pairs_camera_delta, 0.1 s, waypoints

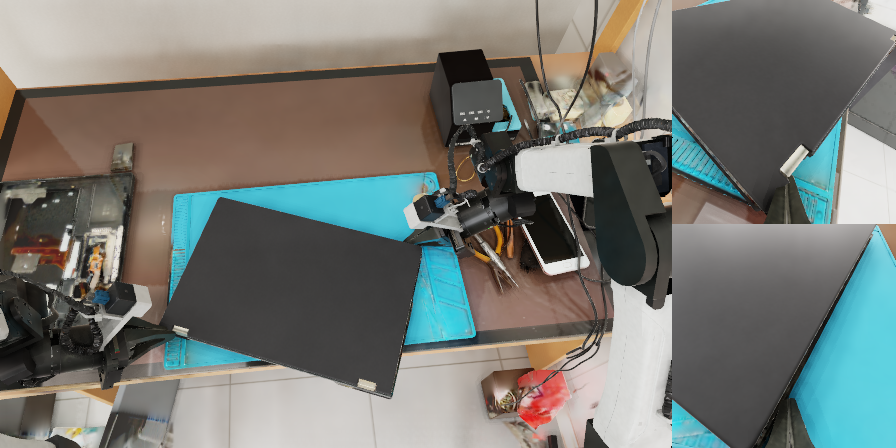R 117 33 785, -83 41 38, -26 -88 40, 0. L -242 158 695, 82 -2 58, 43 70 -57, 0. Camera 718, 0 -49 -87

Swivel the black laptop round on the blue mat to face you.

R: rotation rx=-0.7 ry=+0.2 rz=-0.4 | L: position x=-2 y=-1 z=+0 rotation rx=+1.6 ry=-1.1 rz=+0.0 grip=+1
